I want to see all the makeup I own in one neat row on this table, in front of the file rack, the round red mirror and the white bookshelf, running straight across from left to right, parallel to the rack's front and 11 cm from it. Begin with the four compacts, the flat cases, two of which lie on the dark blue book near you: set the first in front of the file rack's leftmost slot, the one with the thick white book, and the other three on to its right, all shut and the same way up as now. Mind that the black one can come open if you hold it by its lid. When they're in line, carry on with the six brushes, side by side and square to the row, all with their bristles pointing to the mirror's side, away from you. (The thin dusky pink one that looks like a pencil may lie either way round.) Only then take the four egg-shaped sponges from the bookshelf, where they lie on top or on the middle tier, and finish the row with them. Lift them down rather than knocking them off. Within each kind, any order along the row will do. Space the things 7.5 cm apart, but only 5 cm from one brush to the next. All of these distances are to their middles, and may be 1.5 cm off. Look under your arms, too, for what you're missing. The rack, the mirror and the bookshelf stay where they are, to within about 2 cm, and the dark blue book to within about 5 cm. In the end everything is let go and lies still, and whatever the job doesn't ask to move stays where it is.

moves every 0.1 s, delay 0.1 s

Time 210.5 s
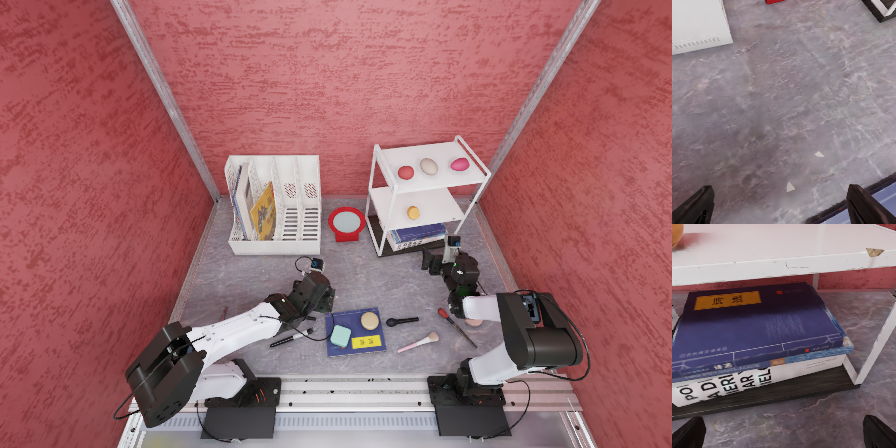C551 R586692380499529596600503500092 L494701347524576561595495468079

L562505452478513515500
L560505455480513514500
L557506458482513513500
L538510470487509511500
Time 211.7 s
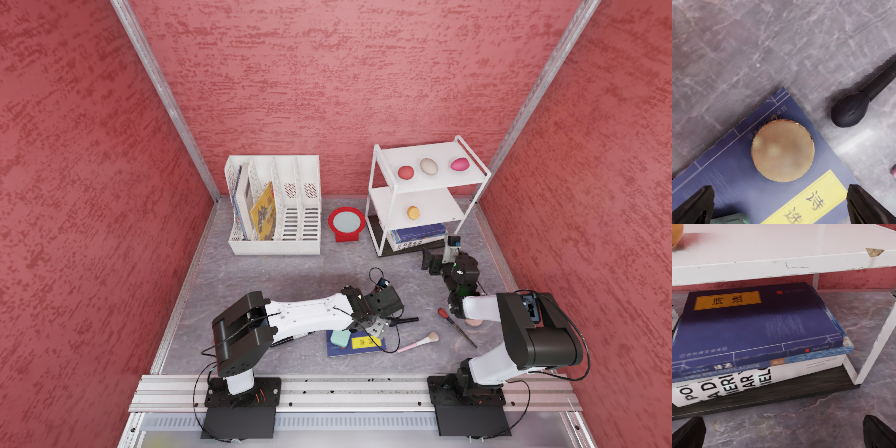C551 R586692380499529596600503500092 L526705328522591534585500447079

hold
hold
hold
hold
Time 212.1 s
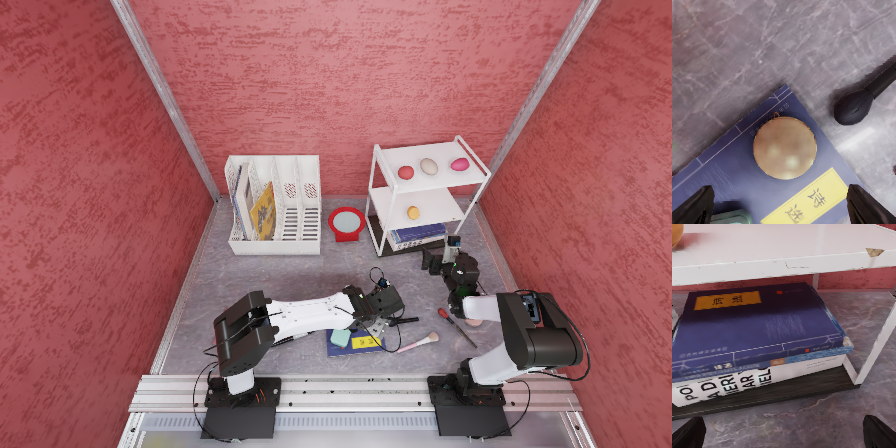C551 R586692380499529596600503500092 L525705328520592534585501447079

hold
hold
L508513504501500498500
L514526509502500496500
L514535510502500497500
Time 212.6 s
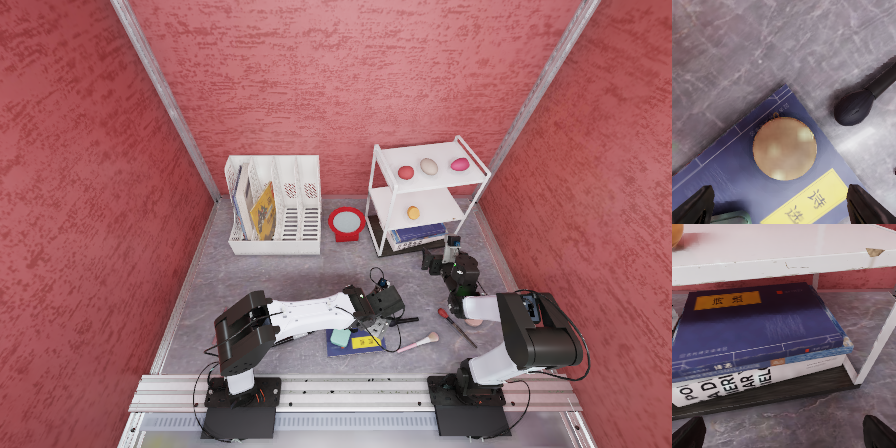C551 R586692380499529596600503500092 L526706328520592534585501447079

L508538508501500499500
L502529506
L499520505501500500500
L498511504
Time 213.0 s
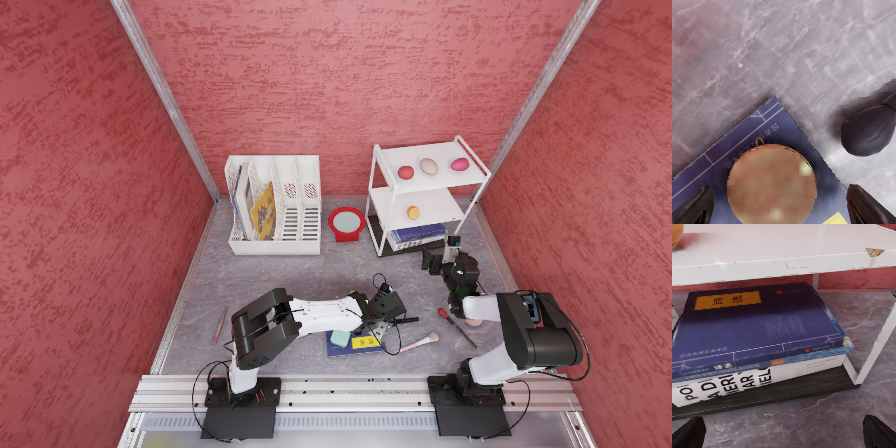C551 R586692380499529596600503500092 L529717329520592534585501448079

L498507503
L496506503
L495506502
L495506502
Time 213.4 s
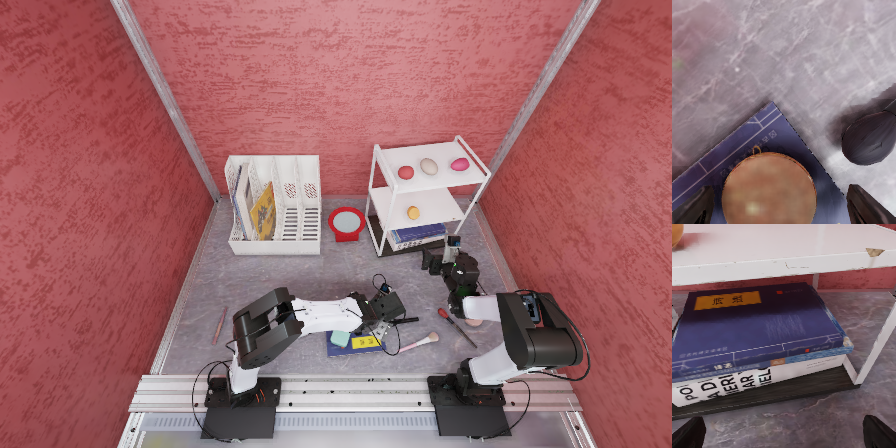C551 R586692380499529596600503500092 L529718330521592534585500448079

L497503501
hold
hold
hold
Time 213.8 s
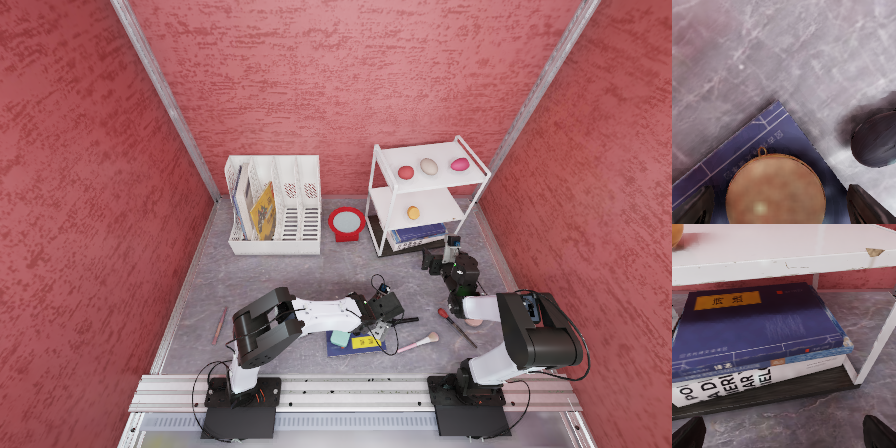C551 R586692380499529596600503500092 L528719330521592534585500448079

L499500500500500500460
L499500500500500500460
L498500500500500501479
L498500500500500501485
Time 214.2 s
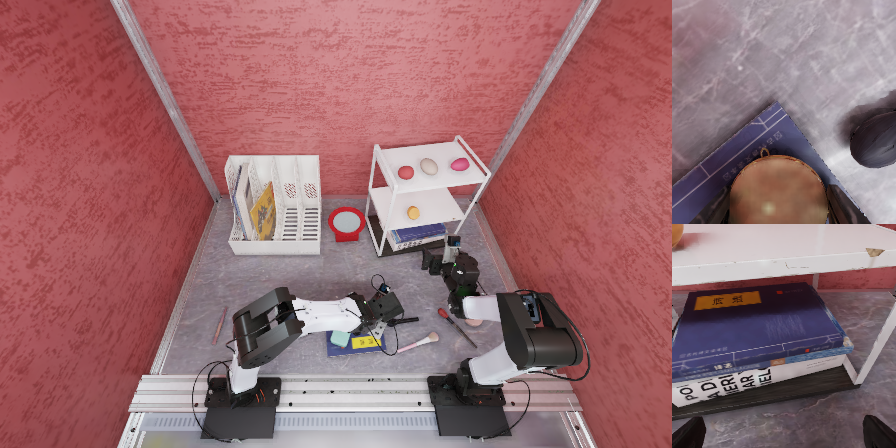C551 R586692380499529596600503500092 L529719330521592534585500447055

L496493499499500502485
L494487498499501503485
L483472503
L472459508500502501490
L452458517501503498490
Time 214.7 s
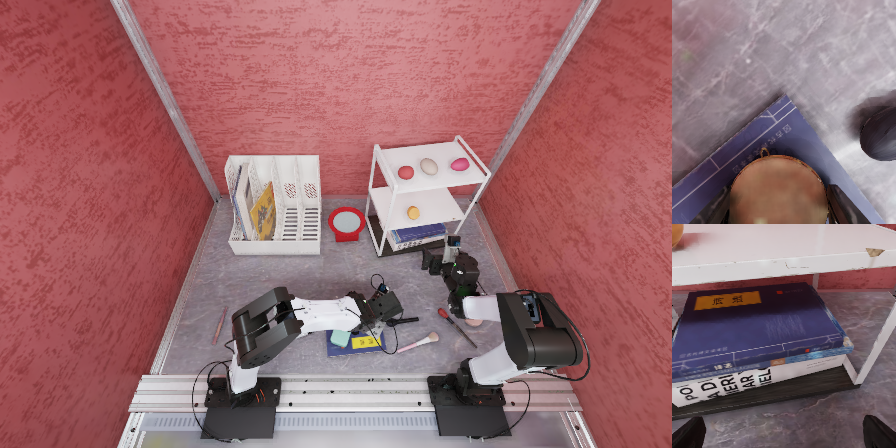C551 R586692380499529596600503500092 L524716331516593533585504447055

L438464522501504495490
L426480523501505497490
L427489522500506498490
L431491522501508497490
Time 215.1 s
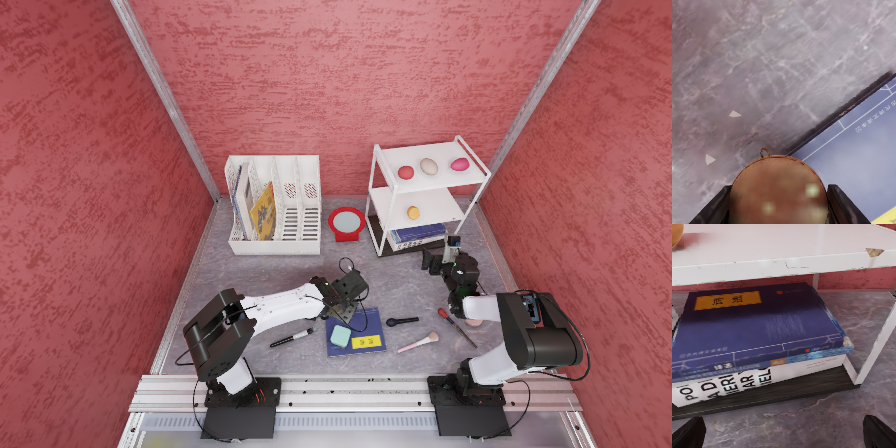C551 R586692380499529596600503500092 L497710340516593533586503450055

L435489523502509496490
L435487524503509495490
L436487525503510495490
L436488525503511496490
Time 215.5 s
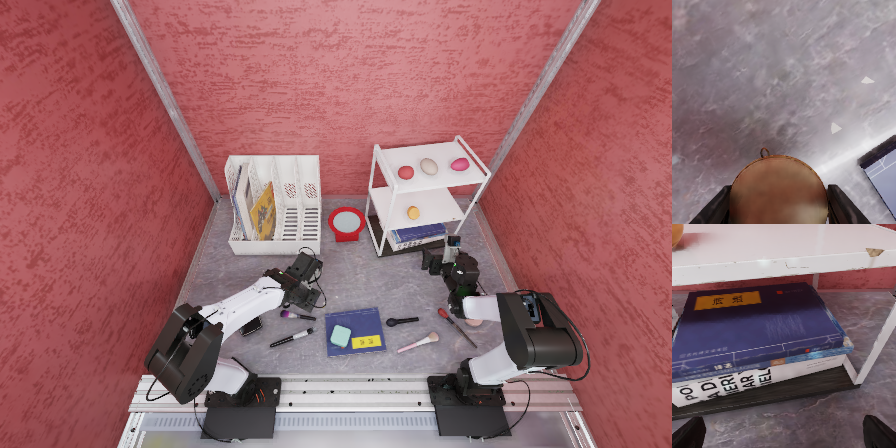C551 R586692380499529596600503500092 L473710347515593533588503452055

L435490524503511497490
L435491523503511497490
L435490524503511497490
L435489529504510497490
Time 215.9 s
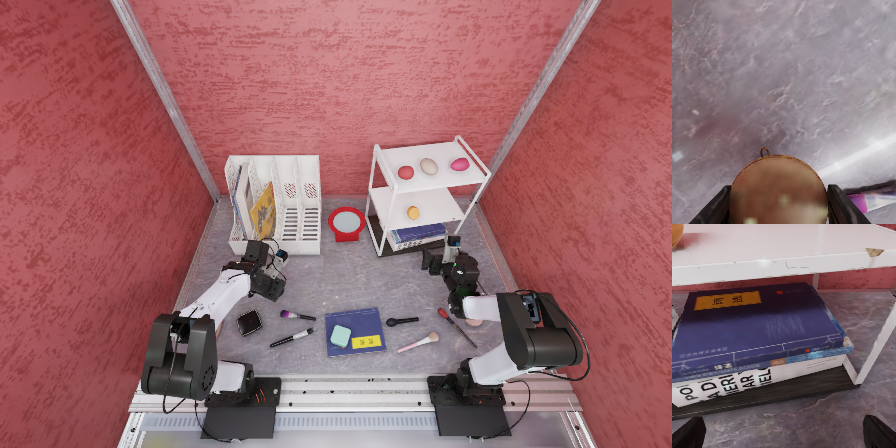C551 R586692380499529596600503500092 L446710354515594532589502454055

L434487534506510497490
L437493535507508497490
L440499536507507498490
L462514527507506498490
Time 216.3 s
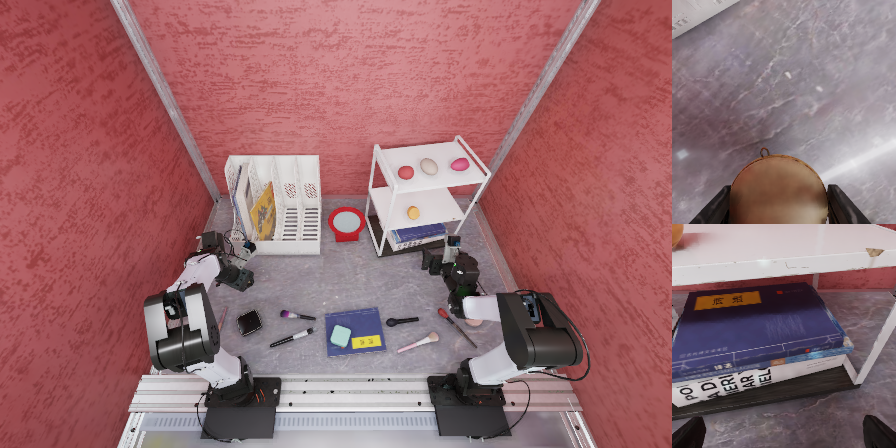C551 R586692380499529596600503500092 L420711363515594532589502454055

L481524522507505498490
L499522514506505497490
L507517509504504496490
L508506509505503496490
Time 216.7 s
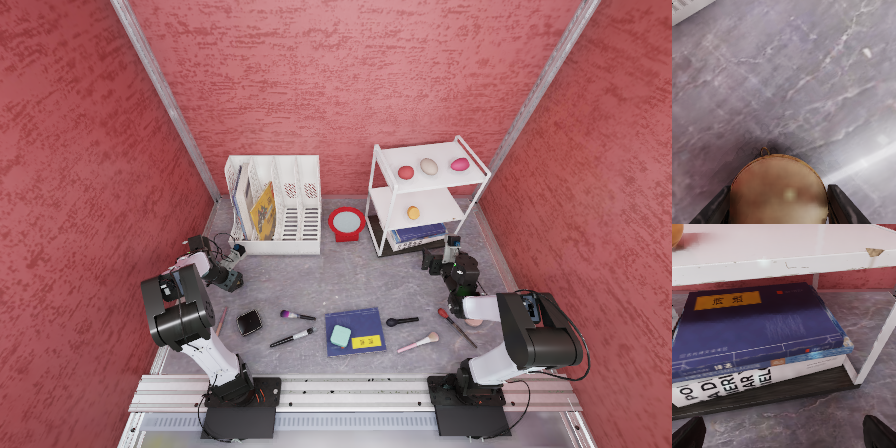C551 R586692380499529596600503500092 L411720366515594531588501453055

L507498510505503496490
L507495510505502497490
L508495508504502496490
L508495508504502496490
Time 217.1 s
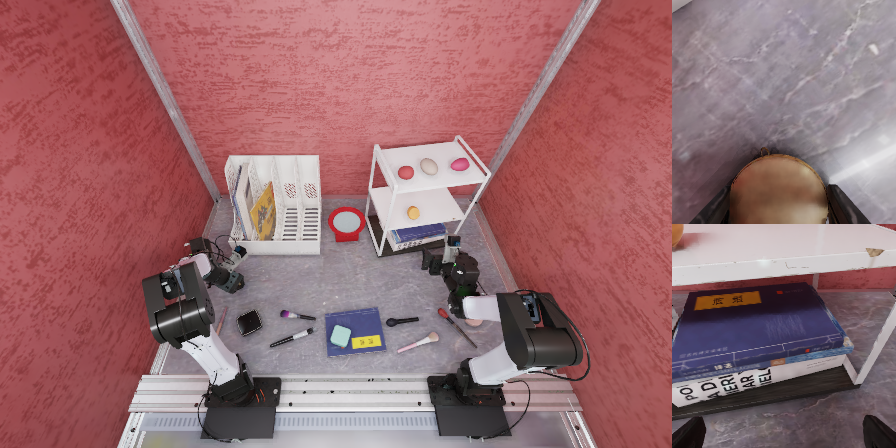C551 R586692380499529596600503500092 L412722366516593532588502452055

L508495507504502496490
L507495506503502497490
L504496505502501498490
L502497503
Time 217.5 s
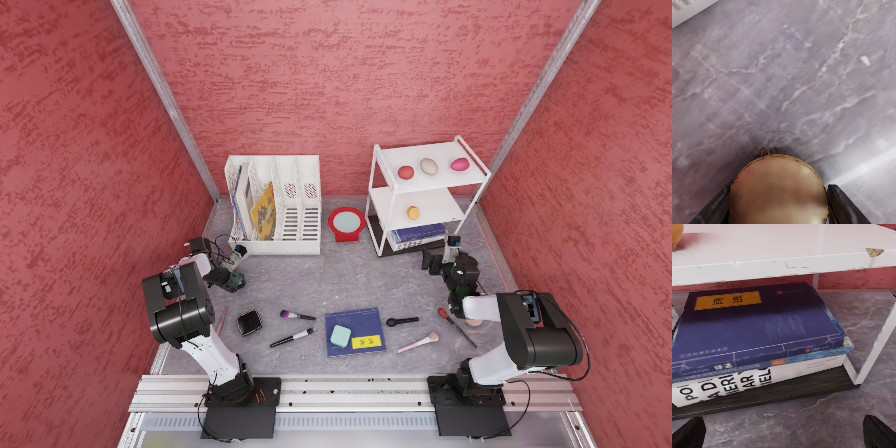C551 R586692380499529596600503500092 L413721367518592534587500452055

L501497503
L500498502
L499498502
L499498502
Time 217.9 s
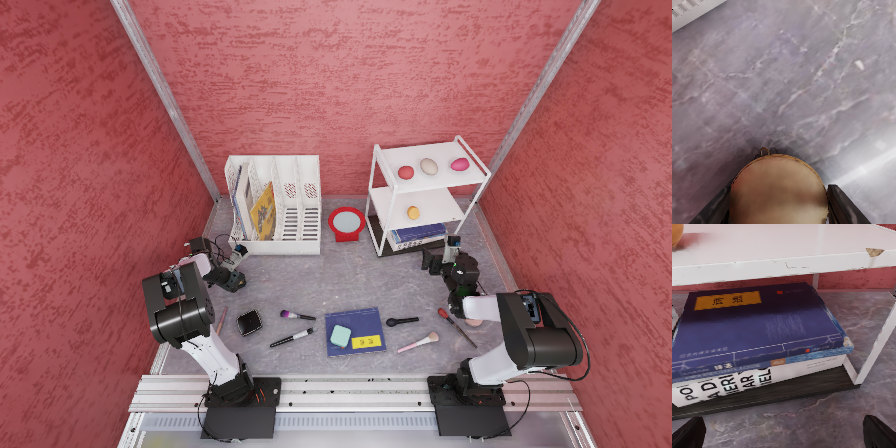C551 R586692380499529596600503500092 L413721367520592534587500451055

L499498502
L499498502
L499498502
hold
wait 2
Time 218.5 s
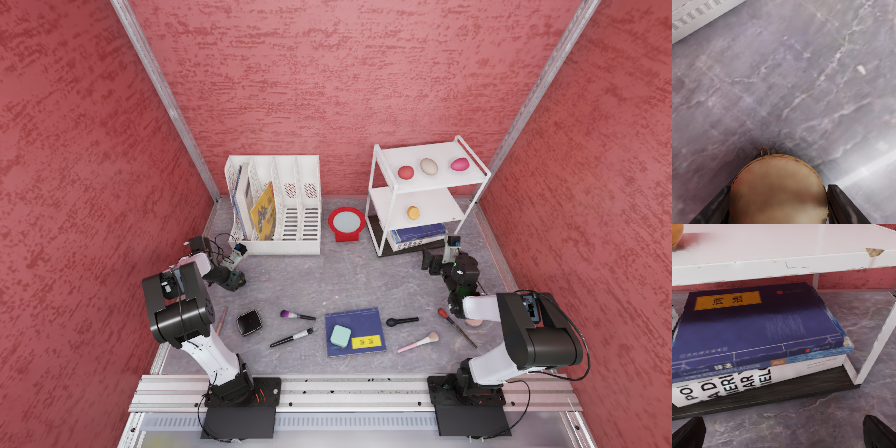C551 R586692380499529596600503500092 L413720368519592535587500451055

hold
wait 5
L500501499500500500514
L500500499500500500511
L502494496499501500508
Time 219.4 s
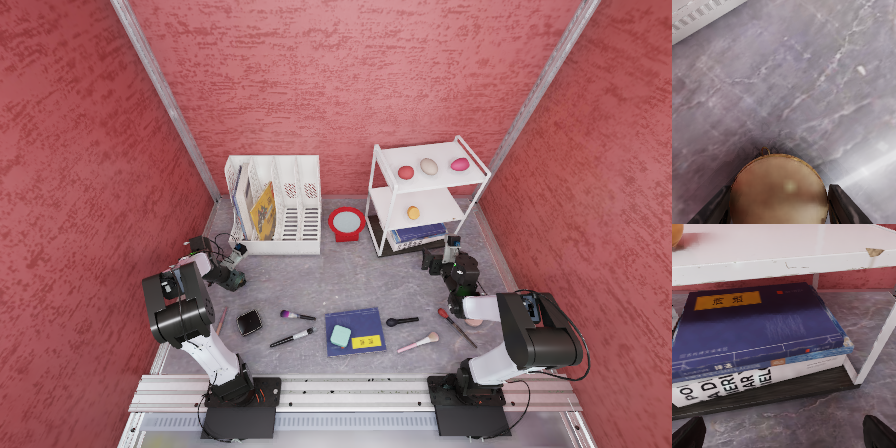C551 R586692380499529596600503500092 L413720368519592535587500451061

L504488492497501499500
L507469486499506498500
L509452481501510499500
L515453458506521498526
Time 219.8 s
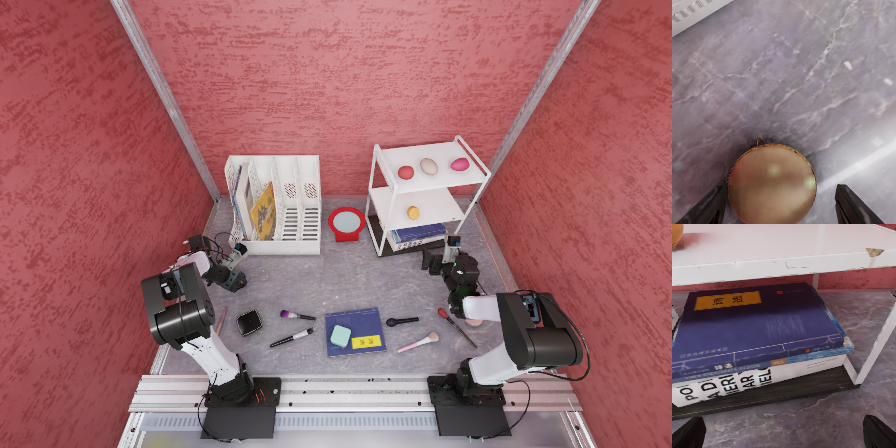C551 R586692380499529596600503500092 L414717366521592532586498449065

L523464437508530496527
L527486415506534493515
L532500407503537492500
L531506418503534492500
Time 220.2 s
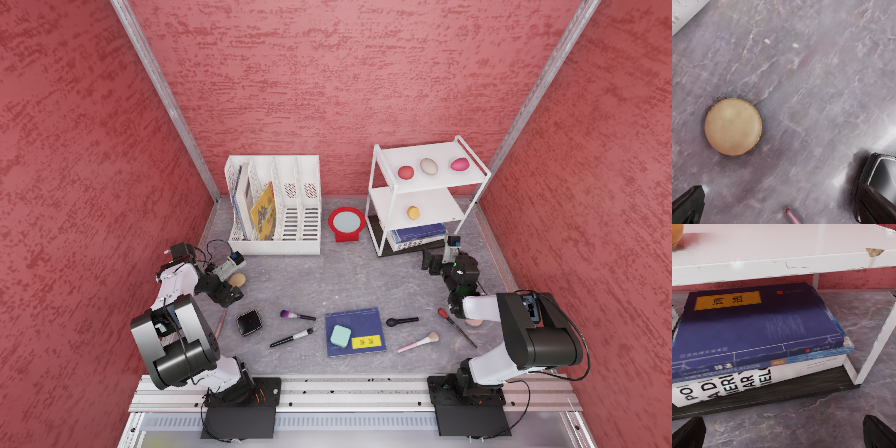C551 R586692380499529596600503500092 L418705350529589535572503431091

L528506429503530492500
L522508450503521493500
L518510465501513493500
L515507480501508494500
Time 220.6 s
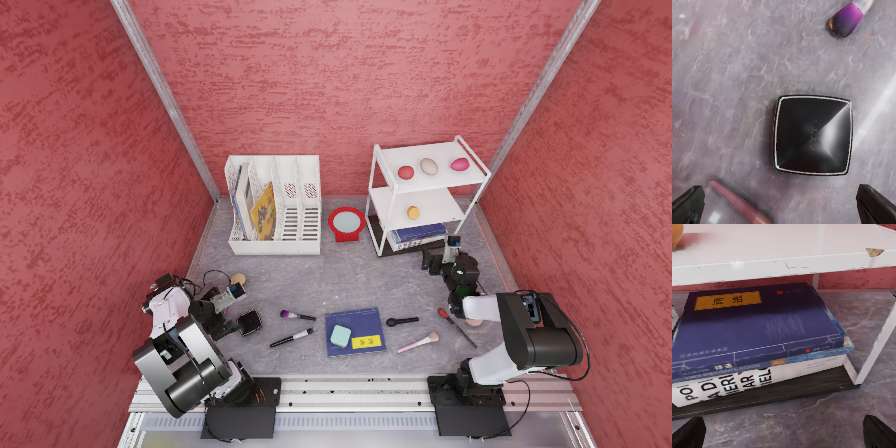C551 R586692380499529596600503500092 L423707330540587528554502416091

L512503489501505495500
L510501493501503496500
L510501493500501495500
L510501493500500495500
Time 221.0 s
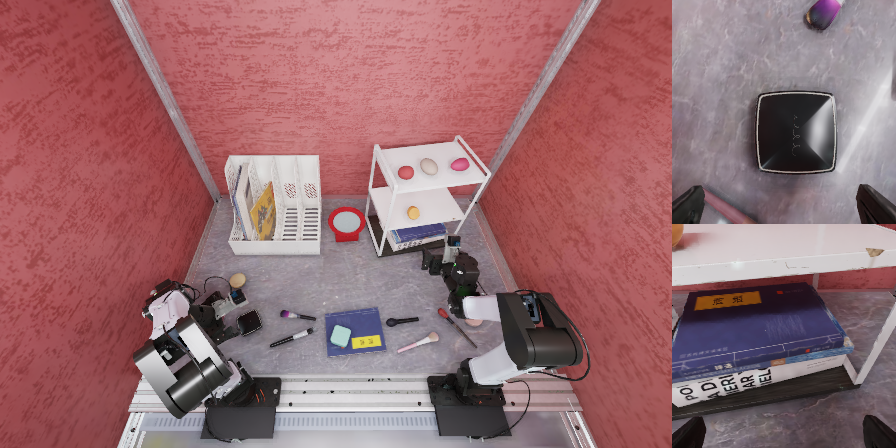C551 R586692380499529596600503500092 L424708328542587527550503413091

L510501493500500495500
L509500494499500496500
L506499496
L503499498
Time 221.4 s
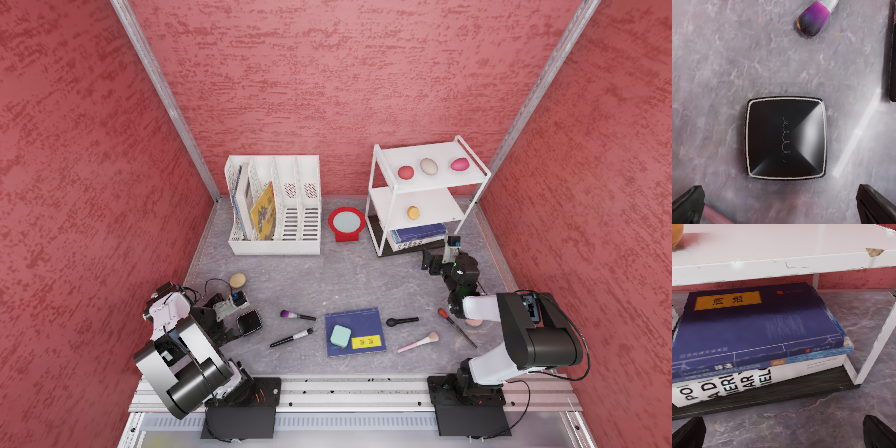C551 R586692380499529596600503500092 L427708326545586526550501413091

L502500499
hold
hold
hold
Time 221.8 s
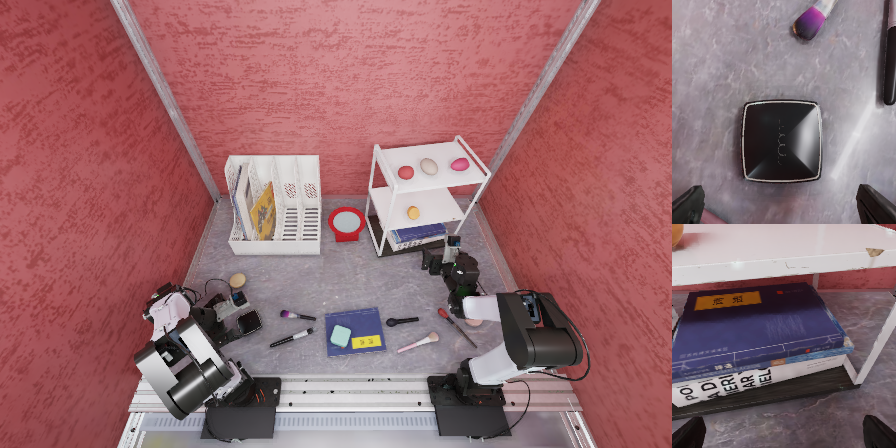C551 R586692380499529596600503500092 L427708326546585526550500413091

L500514505502500502500
L500528510503500503500
L502535511503500503500
L501535513502500502500
L499526512
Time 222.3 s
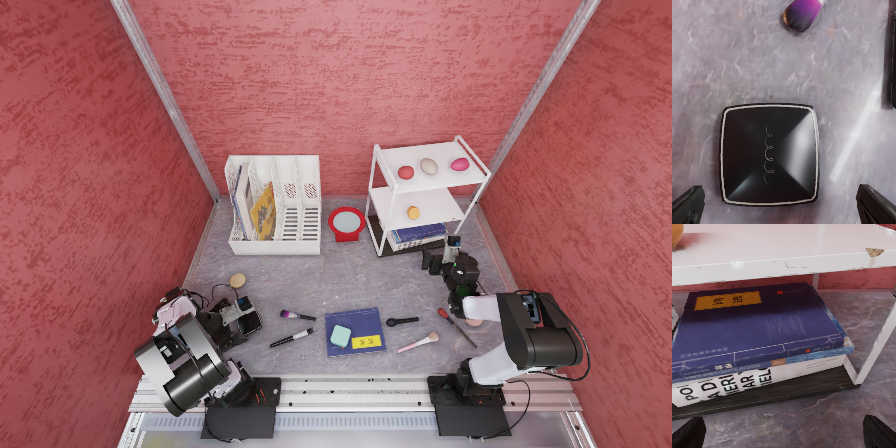C551 R586692380499529596600503500092 L430716325546585525548499413091

L499518510502499501500
L497509509
L497505508
L497503506
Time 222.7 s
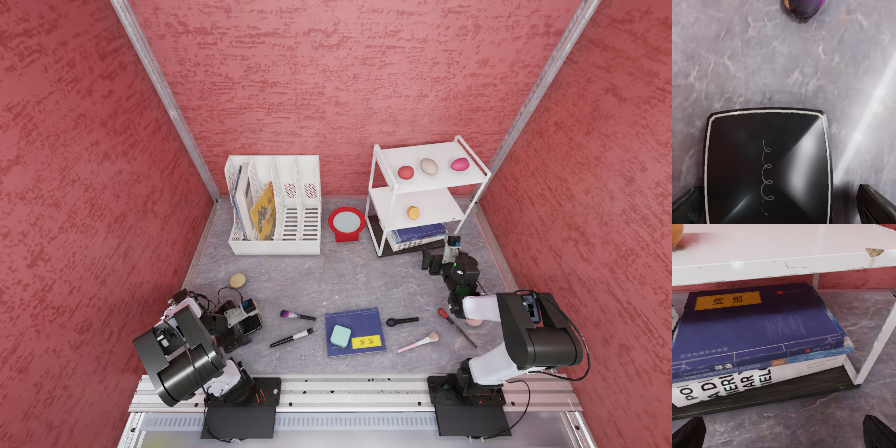C551 R586692380499529596600503500092 L431721326546585525548500412091

L498503505
L499503504
L499503504
L499502503
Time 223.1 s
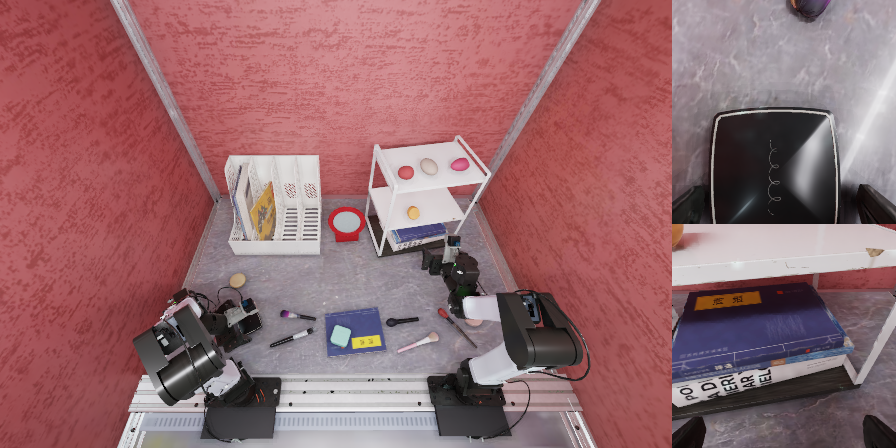C551 R586692380499529596600503500092 L430721327546585526549501413091

L499501502
hold
hold
hold
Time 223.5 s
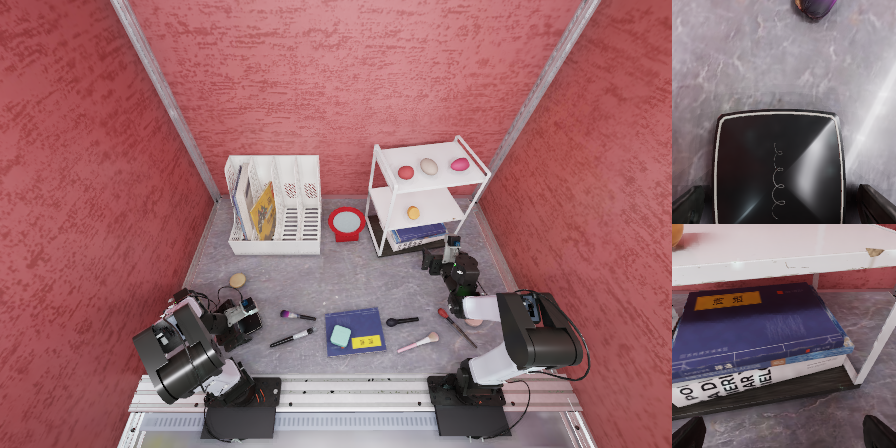C551 R586692380499529596600503500092 L430721327546585527549501413091

hold
L499501500499501501462
L499500500499501501462
L498500499499500501480
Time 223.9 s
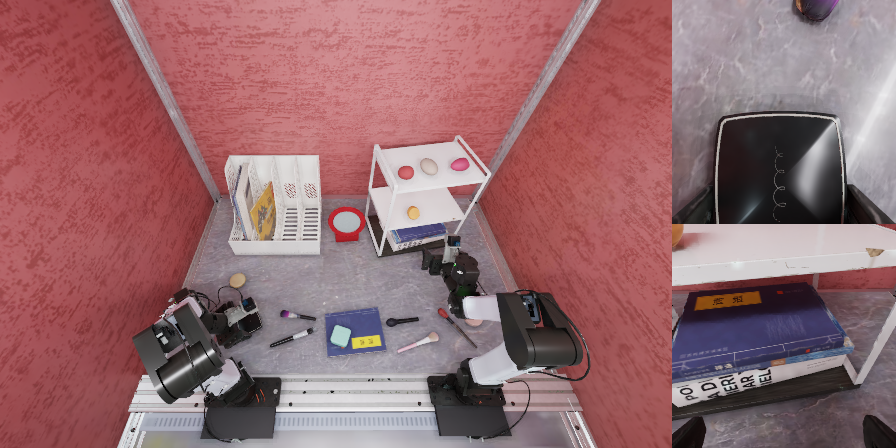C551 R586692380499529596600503500092 L431721328546584527549501413071

L498500499499500501486
L501493496498500500486
L503486492496500499486
L503468499496502499490
L502452508498505500490
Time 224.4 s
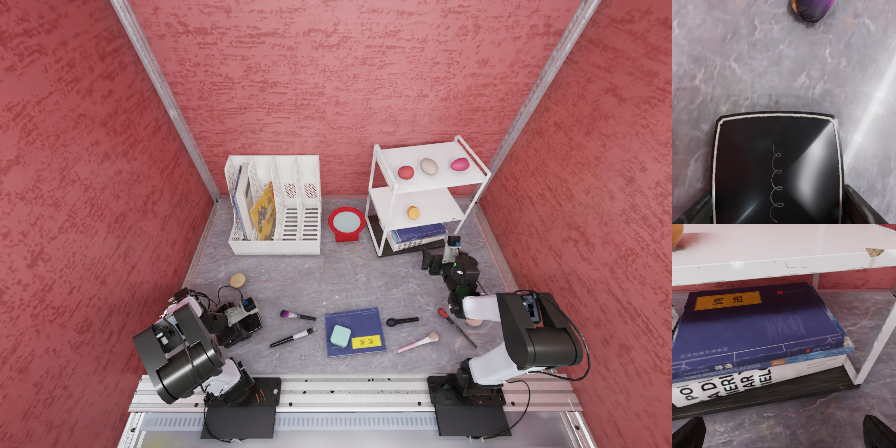C551 R586692380499529596600503500092 L431720327547585525549499413068

L502454535501514500490
L504466553500521499490
L507483564498527498490
L506493568498529498490
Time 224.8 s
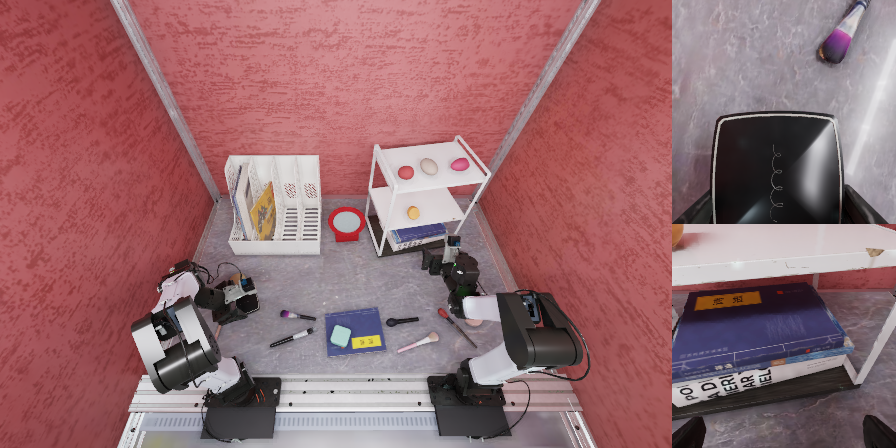C551 R586692380499529596600503500092 L431708344550585516530501405068

L504503565500527500490
L503511561501525500490
L502523538501517500490
L501531518500510500490
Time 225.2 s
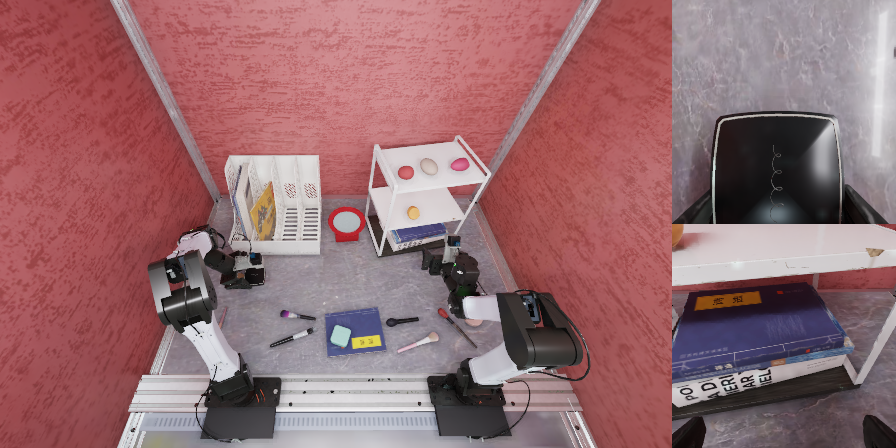C551 R586692380499529596600503500092 L432713367552585504505502400068

L501526499499505499490
L501519496499503499490
L500511496
L500505497
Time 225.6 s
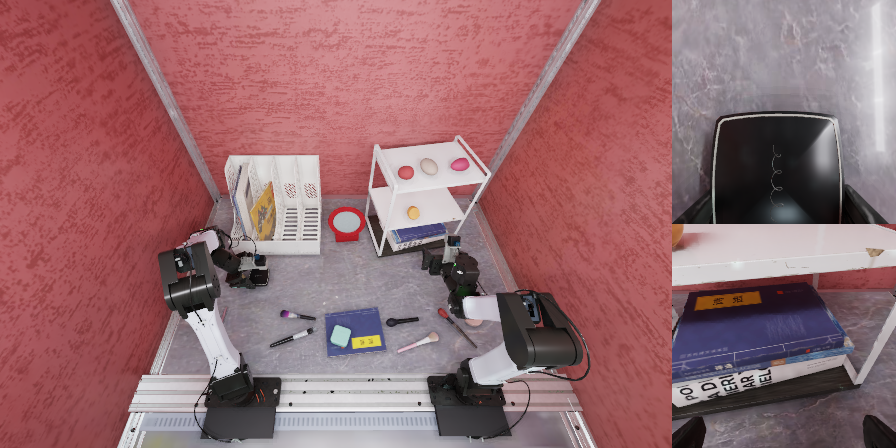C551 R586692380499529596600503500092 L433720366552585501501500400068

L500502497
L501501497
L501501496
L501501497
